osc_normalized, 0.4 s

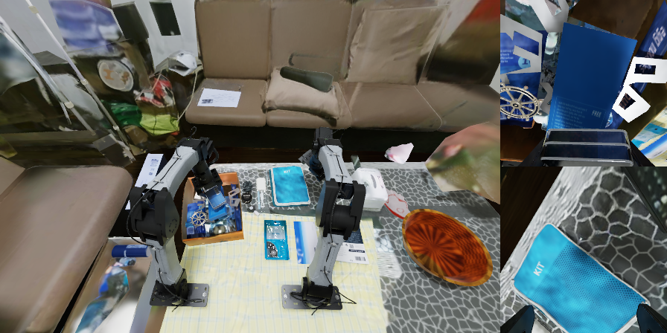R 471 -292 140, 35 -5 -94, -75 -61 -25, 84. L 340 139 155, -9 -15 -98, 47 -88 9, 57. Camera -89 -45 838, 64 4 -77, 2 -100 -3

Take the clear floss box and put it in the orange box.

[0.079, -0.239, -0.062, -0.145, -0.047, 0.213, -0.83, -0.099, 0.179, -0.046, 0.068, -0.071, -0.266, 0.18]
